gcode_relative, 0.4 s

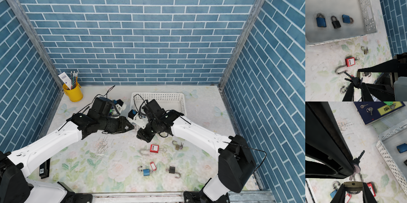R 258 -7 165, 18 54 -82, 86 -49 -13, 29. L 274 37 201, 27 -69 -67, -25 -72 64, 12. Camera -130 -51 868, 64 -2 -77, -1 -100 1

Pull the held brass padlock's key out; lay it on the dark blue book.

T1 G91 G1 X20.0 Y-15.2 Z-4.2 A-3.1 B-2.9 C2.2 S0.0
T2 G91 G1 X2.6 Y16.2 Z7.3 A0.1 B-0.1 C0.3 S0.0
